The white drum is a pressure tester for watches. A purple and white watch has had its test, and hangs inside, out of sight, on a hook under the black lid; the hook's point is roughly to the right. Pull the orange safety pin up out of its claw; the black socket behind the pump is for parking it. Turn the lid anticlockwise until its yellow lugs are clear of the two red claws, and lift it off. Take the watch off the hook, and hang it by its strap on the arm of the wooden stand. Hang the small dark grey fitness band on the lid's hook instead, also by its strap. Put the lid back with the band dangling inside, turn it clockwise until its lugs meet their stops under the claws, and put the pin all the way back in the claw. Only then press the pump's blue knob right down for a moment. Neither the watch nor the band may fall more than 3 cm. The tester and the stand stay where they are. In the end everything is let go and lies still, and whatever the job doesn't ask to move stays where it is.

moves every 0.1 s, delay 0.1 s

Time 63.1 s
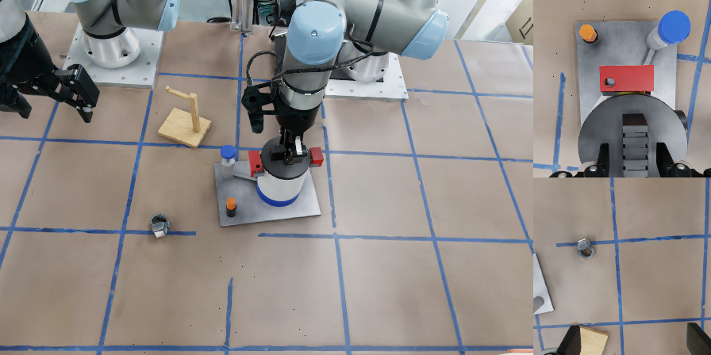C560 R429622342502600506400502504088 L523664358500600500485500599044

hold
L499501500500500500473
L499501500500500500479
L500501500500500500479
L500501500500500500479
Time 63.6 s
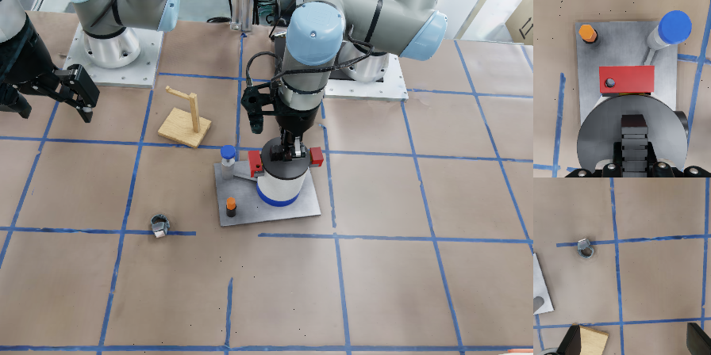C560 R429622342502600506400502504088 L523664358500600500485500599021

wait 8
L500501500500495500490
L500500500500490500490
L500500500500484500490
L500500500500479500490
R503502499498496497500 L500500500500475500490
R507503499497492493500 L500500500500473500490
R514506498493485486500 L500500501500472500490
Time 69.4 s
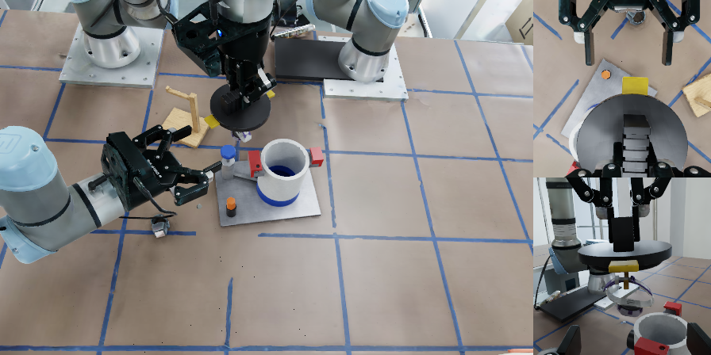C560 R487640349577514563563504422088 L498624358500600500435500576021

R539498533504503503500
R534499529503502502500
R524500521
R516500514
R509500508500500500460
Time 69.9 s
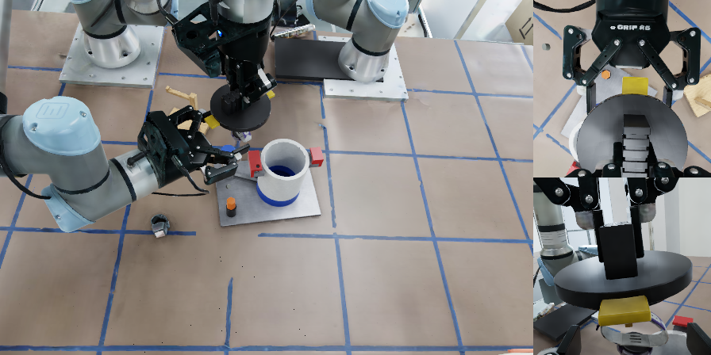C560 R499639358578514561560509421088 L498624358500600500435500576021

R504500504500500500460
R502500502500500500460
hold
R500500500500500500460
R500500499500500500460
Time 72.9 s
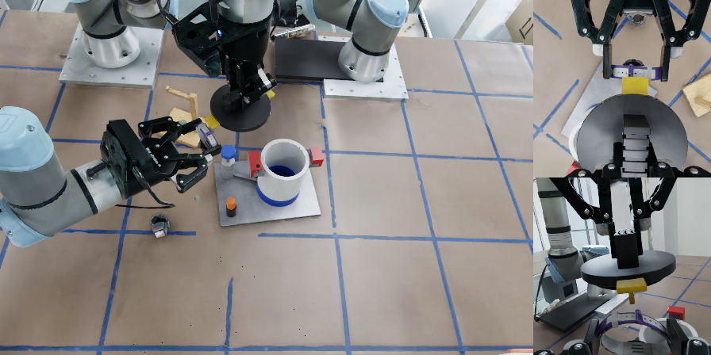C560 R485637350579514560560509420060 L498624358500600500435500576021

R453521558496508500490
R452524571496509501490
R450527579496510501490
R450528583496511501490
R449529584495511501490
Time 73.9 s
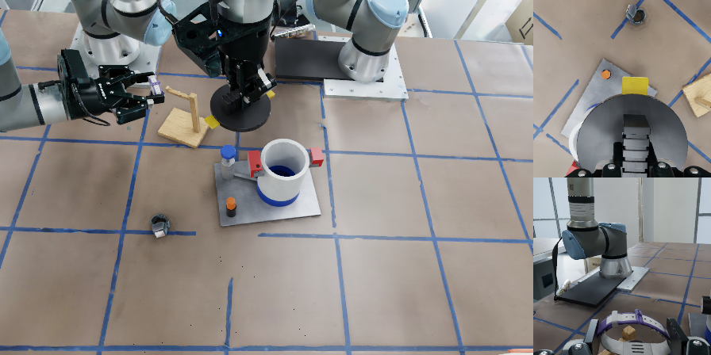C560 R455652392589519542543503410060 L498624358500600500435500576021

R469533557497507501490
R478538542498505500490
R489542526498503500490
R496544515
R499534508
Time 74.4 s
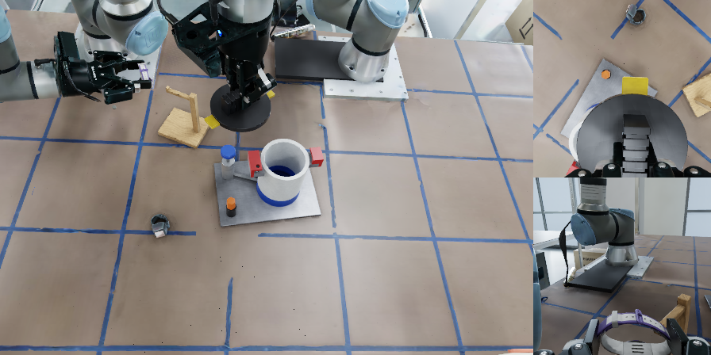C560 R446662408591521535536500407060 L498624358500600500435500576021

R501523504
R501513502
R501506501
R500503501
hold
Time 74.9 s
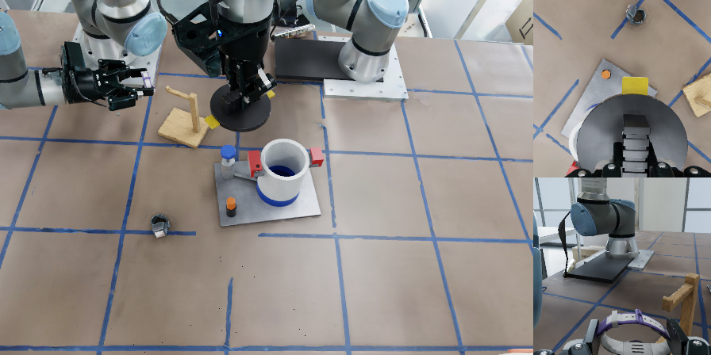C560 R446669410591521535536499407060 L498624358500600500435500576021

hold
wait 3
R508499496500504500490
R515498493500507500490
R524498488500510500490
R531498485500512500490
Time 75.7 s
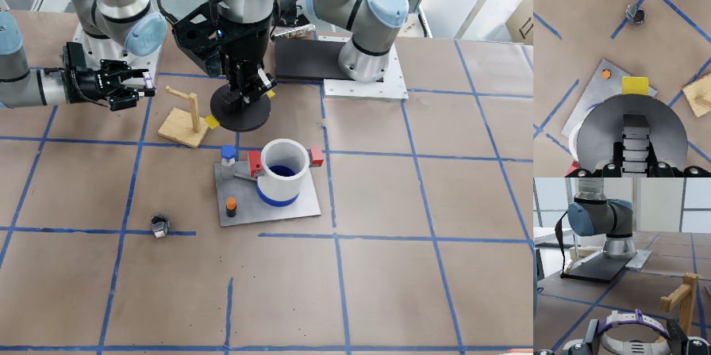C560 R447669409592521533533499406060 L498624358500600500435500576021

R535498485500509500490
R536499485500507500490
R537499485500504500490
R537499486
R533501487
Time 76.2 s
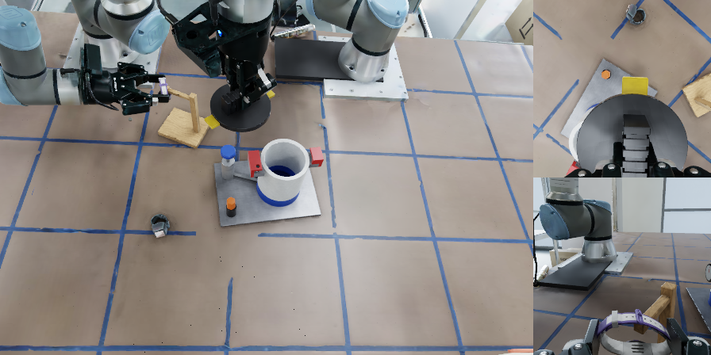C560 R457669405595521524525500403060 L498624358500600500435500576021

R530503489
R521508491
R514511494
R508510496
R504507498
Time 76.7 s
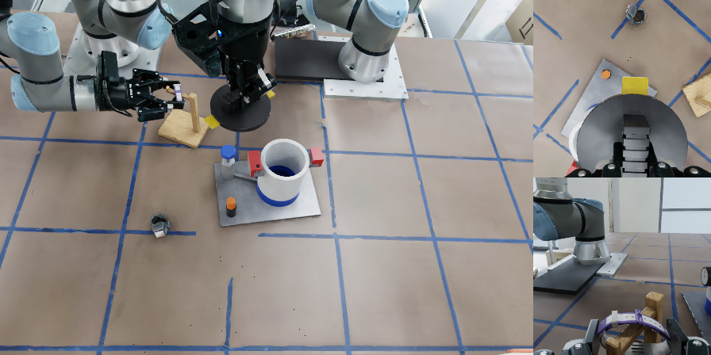C560 R465671402595521524524500403060 L498624358500600500435500576021

R503504499501500500529
R501503500500500500529
R501502500500500500529
R501501500500500500529
R501501500500500500527
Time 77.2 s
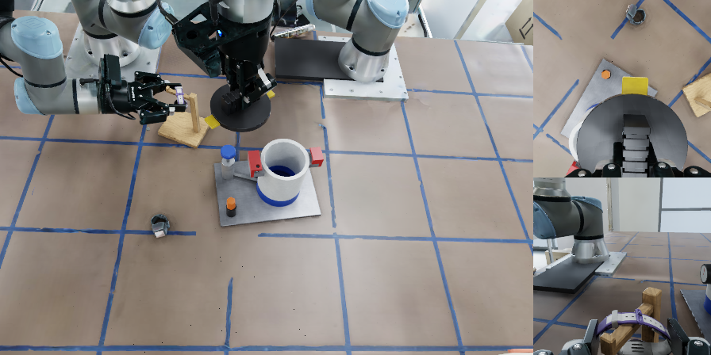C560 R466672401595521524524500403069 L498624358500600500435500576021

R501500500500500500512
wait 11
R489500497
R478500494
R461495489
R448490485
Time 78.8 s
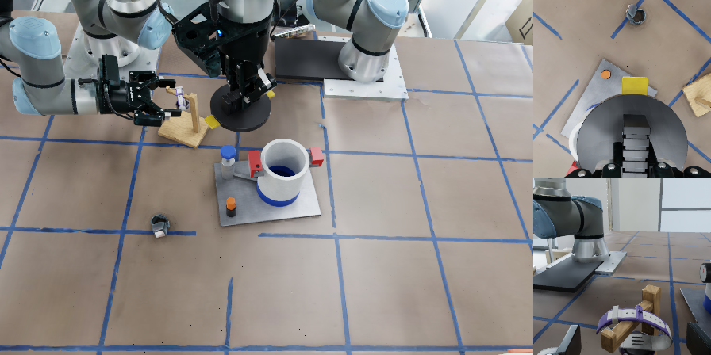C560 R464672401595521524524500403088 L498624358500600500435500576021

R449487483499498501500
R455485483497496502500
R469490476491490504500
R481496470486485507500
R492502461479478509500
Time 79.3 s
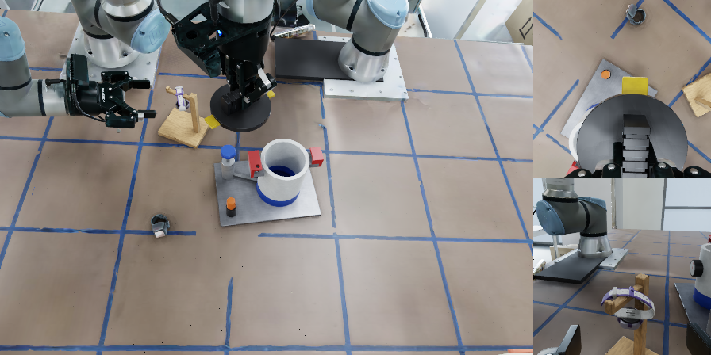C560 R450669396594523526528497404088 L498624358500600500435500576021

R500507455475473512500
R504510451471470513500
R507512448470468514500
R508513446469468514500
R509513445468467514500
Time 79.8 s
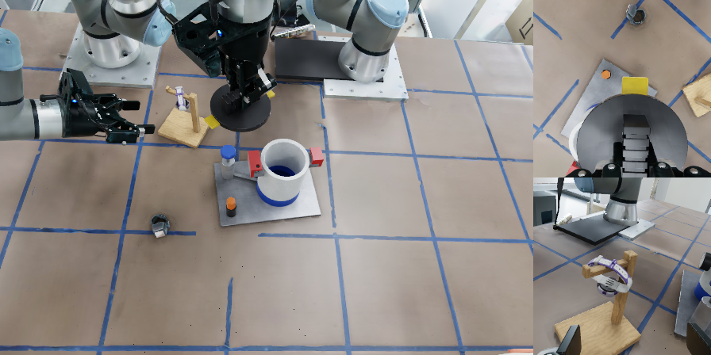C560 R449671383580543542554479418088 L498624358500600500435500576021

R509513444468467514500
R509513444468467514500
R509513444468467514500
R509513444468467514500
R509513443469467514500
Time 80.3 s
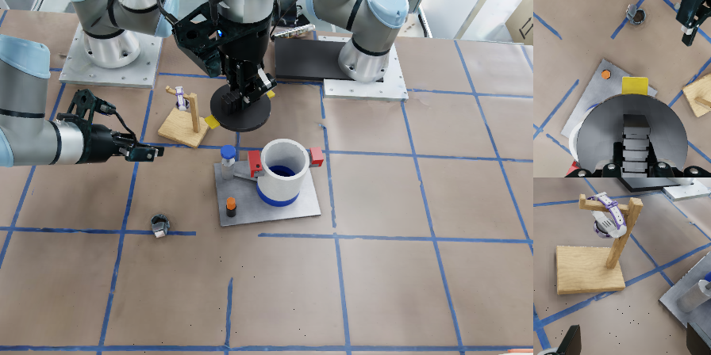C560 R451675367555569547581468451088 L498624358500600500435500576021

R509513443469467515500
R509513442469467515500
R509512442468467515500
R509512442468467514500
R509512442468467514500
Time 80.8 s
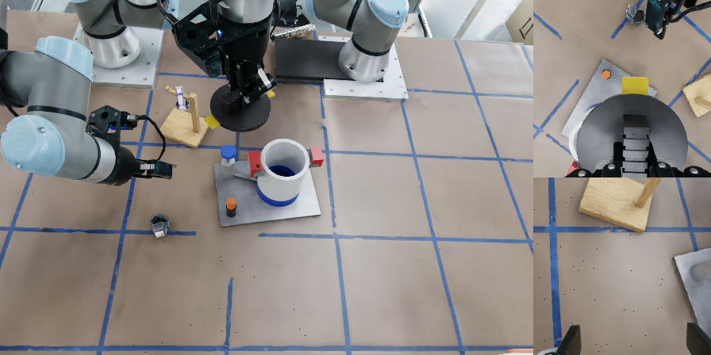C560 R453679350528589535596473492088 L498624358500600500435500576021

R510511443469467514500
R510511444469468514500
R509509452474473512500
R507508460478477510500
R505506473485485507500
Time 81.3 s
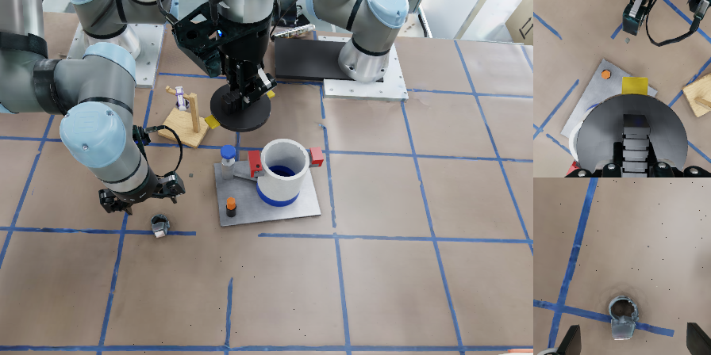C560 R455682333506599510595491531088 L498624358500600500435500576021

R503504484491490505500
R502503491495495503500
R501502496498497501500
R501502498
R500502500
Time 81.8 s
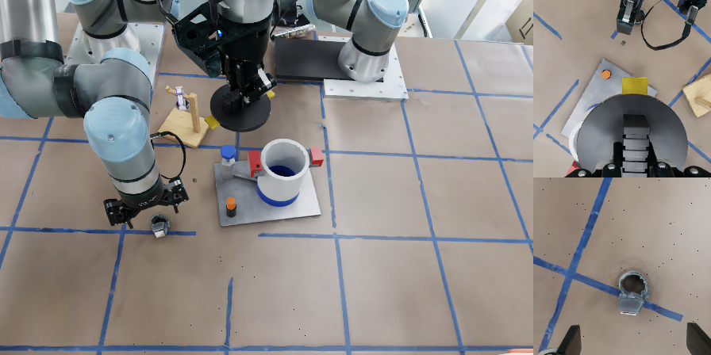C560 R456683328500600500591500541088 L498624358500600500435500576021

hold
hold
hold
hold
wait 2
R500508501500505500464
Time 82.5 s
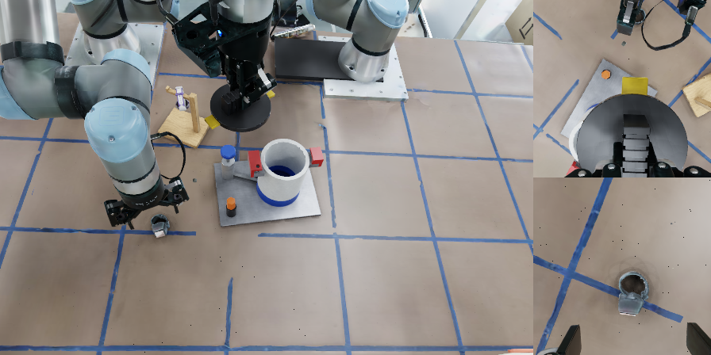C560 R456684328500600500591500542088 L498624358500600500435500576021

R499517502500509500464
R499526502500511500464
R499533502500512500490
R500535501500509500474
R500535501500506500490
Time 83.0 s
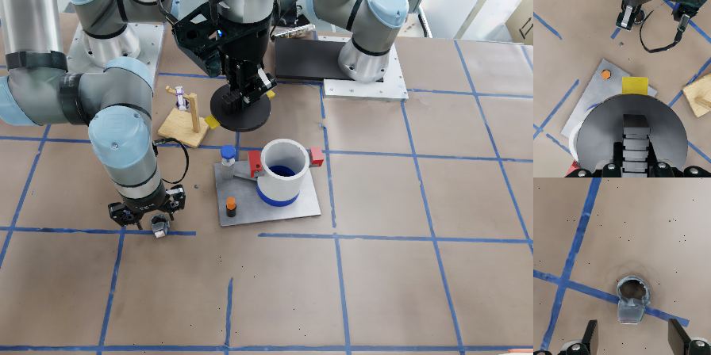C560 R456689329500600500594500534057 L498624358500600500435500576021

R500526500500503500500
R500517500
R500510500500500501460
R500505500500500501460
R500502500500500501460
